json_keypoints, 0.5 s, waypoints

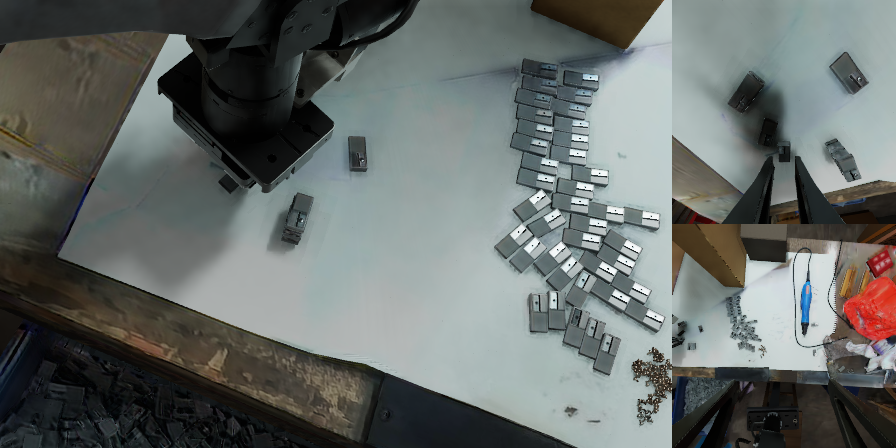R 274 -354 312, 46 -1 -89, -1 -100 1, 93. L 321 62 24, 1 -1 -100, -45 -89 1, 23. Camera 1 -1 699, 41 -2 -91, 29 -95 15
{"right": {"points": [219.1, -353.3, 418.9, 275.0, -297.9, 312.1, 273.9, -411.1, 312.7]}, "left": {"points": [320.0, 63.1, 143.7, 311.1, 42.1, 23.9, 330.5, 81.0, 23.5]}}

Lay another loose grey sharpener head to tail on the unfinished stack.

{"right": {"points": [219.1, -353.3, 419.0, 274.9, -297.8, 312.2, 273.9, -411.0, 312.8]}, "left": {"points": [320.7, 62.3, 133.3, 309.0, 43.0, 13.5, 328.5, 82.1, 13.2]}}
